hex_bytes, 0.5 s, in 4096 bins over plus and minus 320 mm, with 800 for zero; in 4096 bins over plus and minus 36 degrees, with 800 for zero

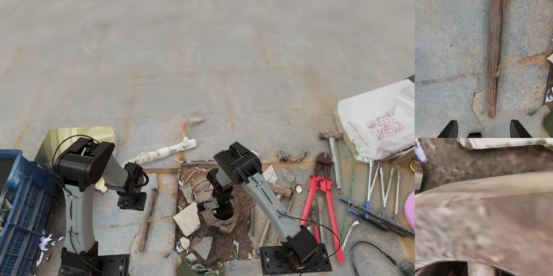R 43 1173 368, -10 97 -23, -29 19 94, 20. L -308 1043 350, 0 100 -1, 100 0 -10, 49. Camera 1201, -1 83 55, 100 1 0

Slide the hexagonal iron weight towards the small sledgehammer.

7CF8747867B17F0823E88800800800800800800741
